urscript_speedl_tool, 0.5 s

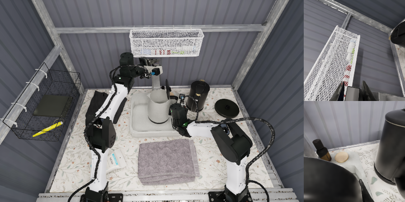R 154 763 619, 12 28 95, 99 8 -15, 15. L 30 511 686, 85 3 52, 17 93 -34, 29. Camera 888, -1 77 64, 100 1 0

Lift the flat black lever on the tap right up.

speedl(in_tool([0.000, 0.000, 0.000, 0.00, 0.00, 0.00]), a=5) # right
rq_move(255) # right
speedl(in_tool([0.000, -0.001, -0.001, -0.01, -0.01, 0.00]), a=5) # left
rq_move(178) # left
